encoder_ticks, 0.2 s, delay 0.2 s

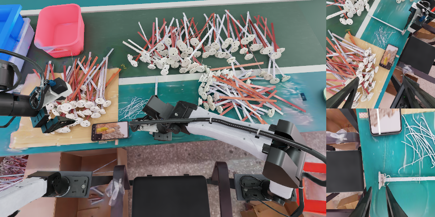R joints 61 123 96 -46 -8 -27, 211 35 52, 2 34 -94, 100 0 2, 26. L joints -1 71 73 -76 27 55, 239 321 218, 25 -46 -85, -86 -50 1, 91. Camera 49 3 708, 37 1 -93, 2 -100 0
2742,3443,3140,1528,1958,1736,26,2036,2852,2883,1181,2357,2673,91

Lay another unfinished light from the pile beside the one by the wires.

2735,3444,3123,1534,1950,1732,27,2036,2852,2883,1181,2357,2673,92
